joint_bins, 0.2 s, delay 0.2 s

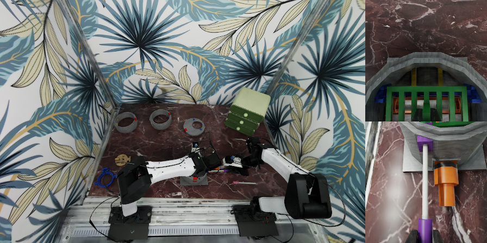R joints 0 78 43 -58 -40 -91, 192 -197 89, -6 64 -76, 100 2 -6, 14. L joints -67 105 77 -49 -29 -66, 223 -13 101, 50 1 -86, 2 -100 0, 7. Camera -99 68 890, 61 -2 -79, -1 -100 2

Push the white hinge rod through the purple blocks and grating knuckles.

134 127 126 134 127 136 34 128 128 129 129 128 128 0
